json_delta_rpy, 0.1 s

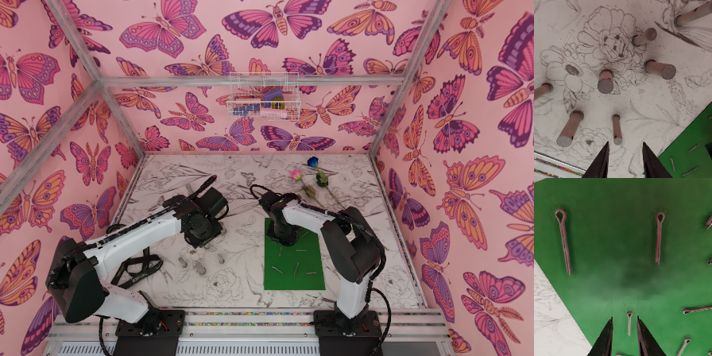R 261 -109 35, 3 1 -100, -27 -96 -2, 22. L 233 134 127, 20 -2 -98, 59 -80 14, 30. Camera -126 -62 882, 63 1 -78, 0 -100 -1

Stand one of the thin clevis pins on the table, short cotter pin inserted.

{"right": {"rotation": {"roll": -0.1, "pitch": 0.1, "yaw": 0.3}, "grip": 0.22}, "left": {"position": {"x": -2.2, "y": -2.8, "z": -2.7}, "rotation": {"roll": 0.0, "pitch": 0.8, "yaw": 0.9}}}
